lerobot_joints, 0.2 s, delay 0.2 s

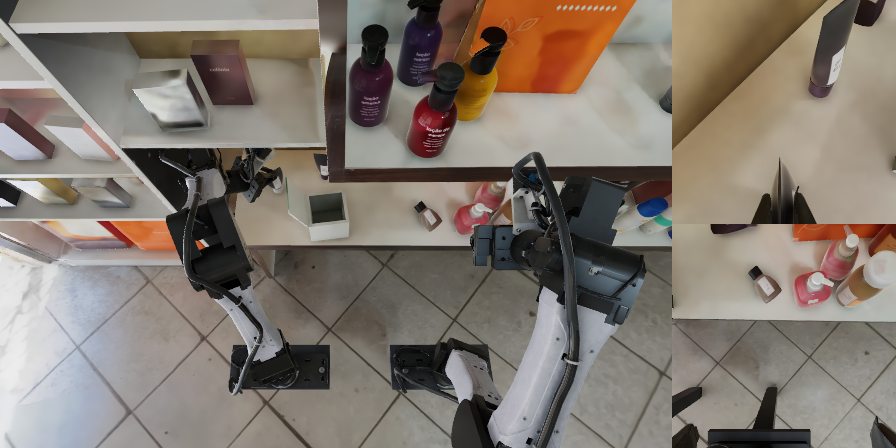R joints -21 64 92 -92 -9 -19, 196 -225 319, 47 0 -88, 1 -100 1, 92. L joints 22 122 83 -32 52 67, 465 226 79, 48 -65 -59, -81 -59 -1, 11. Camera -21 49 920, 38 1 -92, 0 -100 -1
{"right_j1.pos": -21.3, "right_j2.pos": 64.1, "right_j3.pos": 92.0, "right_j4.pos": -91.7, "right_j5.pos": -9.2, "right_j6.pos": -19.2, "right_grip.pos": 100, "left_j1.pos": 21.9, "left_j2.pos": 122.0, "left_j3.pos": 83.2, "left_j4.pos": -32.3, "left_j5.pos": 51.9, "left_j6.pos": 66.6, "left_grip.pos": 12}

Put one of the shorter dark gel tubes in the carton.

{"right_j1.pos": -21.3, "right_j2.pos": 64.1, "right_j3.pos": 92.0, "right_j4.pos": -91.7, "right_j5.pos": -9.2, "right_j6.pos": -19.2, "right_grip.pos": 100, "left_j1.pos": 24.8, "left_j2.pos": 102.6, "left_j3.pos": 59.7, "left_j4.pos": -10.2, "left_j5.pos": 52.7, "left_j6.pos": 52.9, "left_grip.pos": 0}
